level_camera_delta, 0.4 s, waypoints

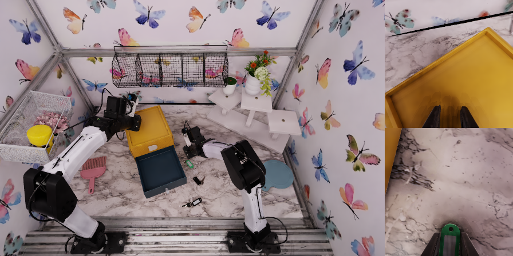R -14 877 546, -29 83 47, 86 0 51, 22. L -251 657 567, 18 69 70, 97 1 -25, 21. Camera 893, 0 78 62, 100 0 0

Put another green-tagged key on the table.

R500482496500499500525 L496526486490500502499
